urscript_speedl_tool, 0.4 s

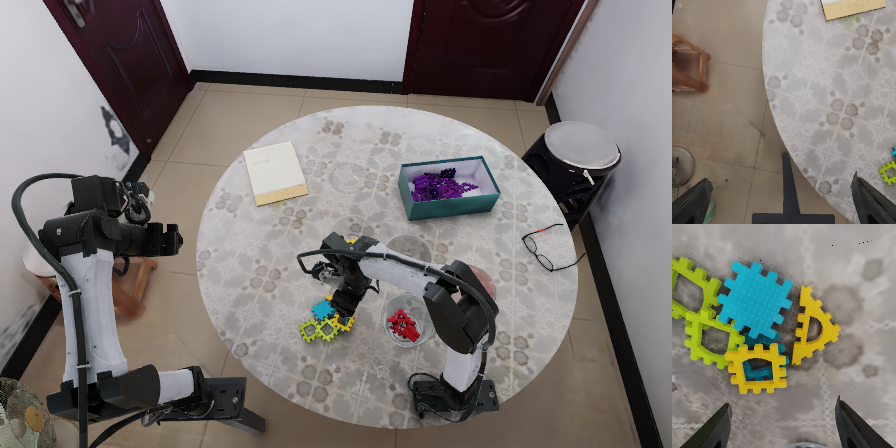R 19 912 360, -12 99 -7, 46 12 88, 69. L -397 661 401, 1 88 47, 100 -3 4, 92. Camera 980, -1 83 56, 100 2 0

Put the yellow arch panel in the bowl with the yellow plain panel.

speedl(in_tool([-0.013, -0.024, 0.017, 0.03, -0.03, -0.03]), a=5) # right
rq_move(60) # right
speedl(in_tool([0.000, 0.000, 0.000, 0.00, 0.00, 0.00]), a=5) # left
rq_move(0) # left
